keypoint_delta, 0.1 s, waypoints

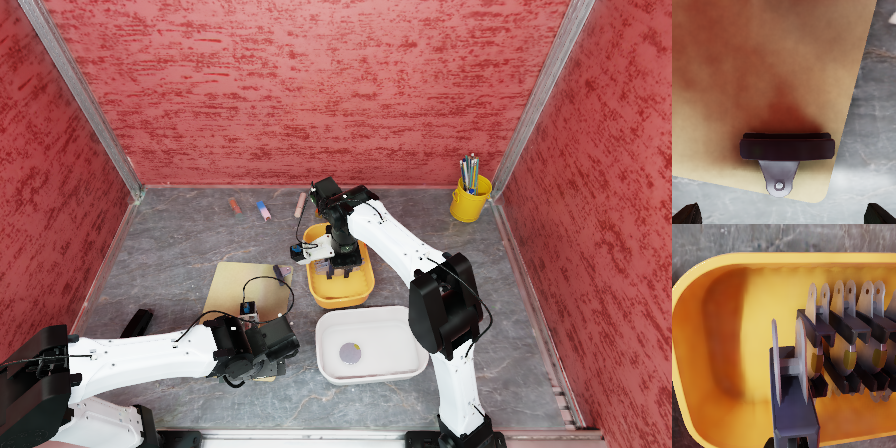R 15 749 501, -5 98 18, -17 -19 97, 7. L -167 820 287, -5 95 31, 99 0 14, 78. Camera 888, 0 77 63, 100 0 0

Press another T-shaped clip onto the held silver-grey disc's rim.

R498537507500498506503501493 L499500500507500500497500500
